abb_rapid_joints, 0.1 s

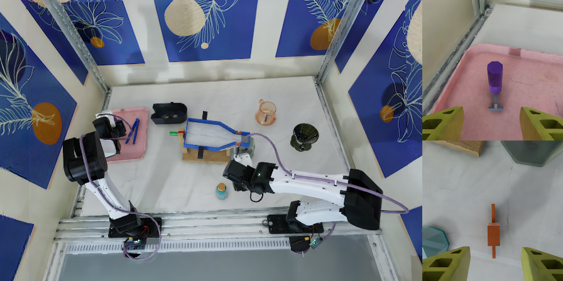R joints 64 69 41 -45 20 48, 157 -119 78, 43 10 -90, 23 -97 0, 41. L joints 19 108 45 34 0 2, 458 463 66, 83 28 -47, 31 -95 -2, 44. Camera -177 -33 935, 52 4 -86, -1 -100 -5
T_ROB_R: MoveAbsJ [64.0,68.6,40.8,-45.1,20.5,48.0], vmax, fine, tool0;
T_ROB_R: g_MoveTo 40.7;
T_ROB_L: MoveAbsJ [19.0,108.0,45.5,34.3,0.4,2.1], vmax, fine, tool0;
T_ROB_L: g_MoveTo 43.8;

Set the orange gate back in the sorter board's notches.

T_ROB_R: MoveAbsJ [62.2,70.9,37.2,-38.4,18.7,45.4], vmax, fine, tool0;
T_ROB_R: g_MoveTo 39.5;
T_ROB_L: MoveAbsJ [17.7,89.8,43.9,17.7,10.6,16.8], vmax, fine, tool0;
T_ROB_L: g_MoveTo 44.5;
